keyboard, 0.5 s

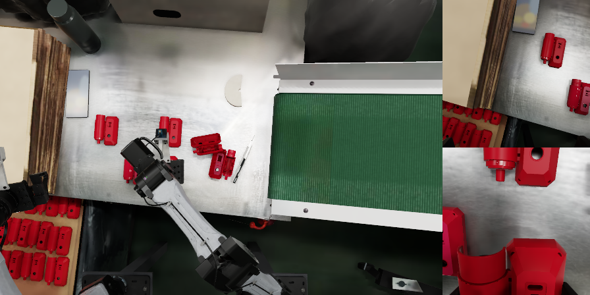R -175 1005 61, -7 99 15, 100 7 0, 70. L -460 790 24, -9 87 49, 99 1 17, 94. Camera 1083, -1 99 12, 100 1 0

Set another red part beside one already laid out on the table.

R> a1 s1 x11
